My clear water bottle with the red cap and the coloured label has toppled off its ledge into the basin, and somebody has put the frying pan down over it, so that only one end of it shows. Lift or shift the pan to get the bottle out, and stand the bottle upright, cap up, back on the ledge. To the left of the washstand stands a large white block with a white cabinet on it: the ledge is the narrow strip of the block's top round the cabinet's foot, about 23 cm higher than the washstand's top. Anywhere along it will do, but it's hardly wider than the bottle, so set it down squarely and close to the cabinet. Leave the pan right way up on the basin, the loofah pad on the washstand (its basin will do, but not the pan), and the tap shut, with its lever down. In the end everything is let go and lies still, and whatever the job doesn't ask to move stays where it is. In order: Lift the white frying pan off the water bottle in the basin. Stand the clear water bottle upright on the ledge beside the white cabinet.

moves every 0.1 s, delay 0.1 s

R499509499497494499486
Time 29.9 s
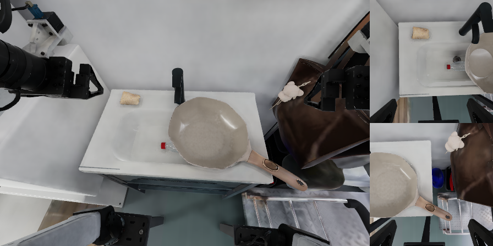C558 R577562302504588547599501490095 L443561314505588547599500490095

R497517497495488498486
R494534495490477497492
R492545493486469497500
R490552493484462497500
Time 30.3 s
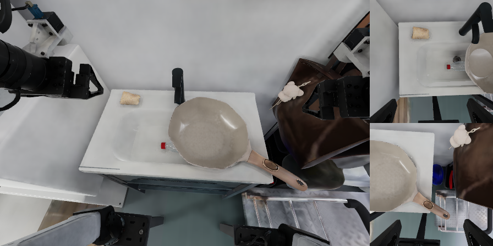C558 R577569301501591541600499501082 L443561314505588547599500490095

R489554493484458497500
R488556492484455497500
R488555492485454497500
R488555491484454497500
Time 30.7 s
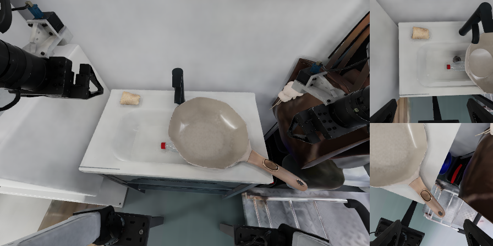C558 R575586298492598521593500538082 L443561314505588547599500490095

R488555491484453496500
R490561490486459496500
R492566489488464496500
R494566490492476497500
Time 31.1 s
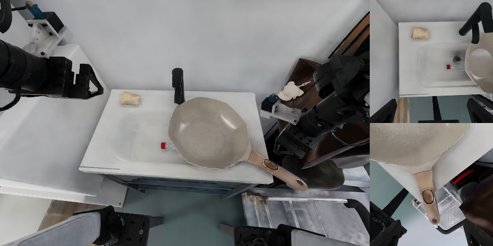C558 R571605295490599500569507572082 L443561314505588547599500490095

R496563494496485498500
R497554498500492499500
R497547500501495499500
R497535502502496500500
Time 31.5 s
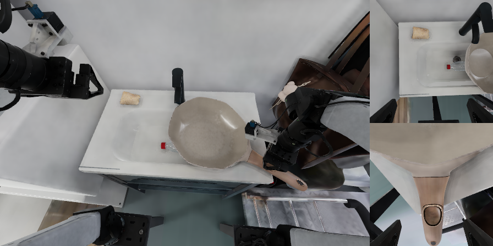C558 R569625292492599492558511581082 L443561314505588547599500490095

R497528501501497500500
R498522499
R497521497
R496515494498498501500
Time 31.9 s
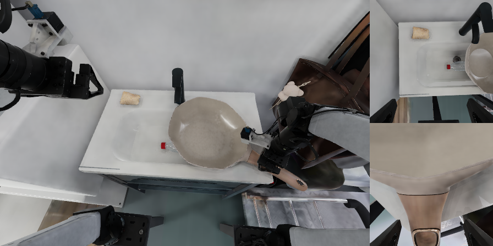C558 R569633294493600496557508582082 L443561314505588547599500490095

R496510493497498501500
R497505492497498501500
R496504491496498501500
R496504490496498501500
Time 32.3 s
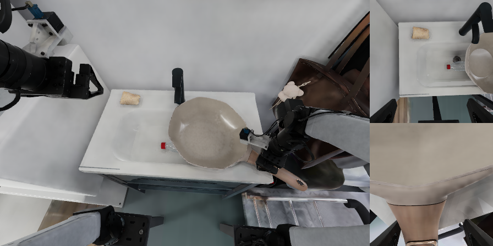C558 R569636295493600497557506582082 L443561314505588547599500490095

R496504489495498501500
R496504489495498501500
R496503489495498501500
R496504489495499501500
R497504489495499501500
R497504489495499501500
R497504489495499501500
R497503489495499501500
R497504489495499501460
R497504489496499501460
R498503494498499501460
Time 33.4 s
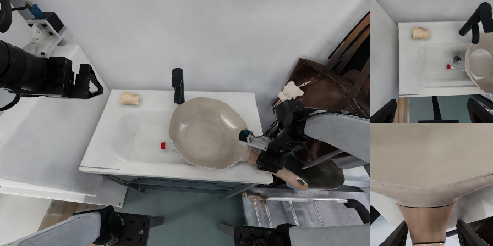C558 R568636293492600494557509582058 L443561314505588547599500490095

R500503498499499500460
R500503498499499500460
R500504498499499500460
R500504499
